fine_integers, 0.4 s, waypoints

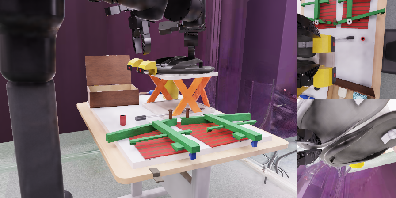R 609 32 232, 36 53 -77, 39 66 64, 11. L 379 23 260, 12 0 -99, -6 100 -1, 66. Camera 0 -954 336, 37 90 -24, 92 -38 0
60921,3206,23192,7425,26643,9485,1102,37941,2315,25950,-851,30241,-92,6557

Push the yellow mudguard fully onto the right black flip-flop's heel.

60984,3193,23181,7382,26667,9494,0,37959,792,25750,-853,30229,-120,6636
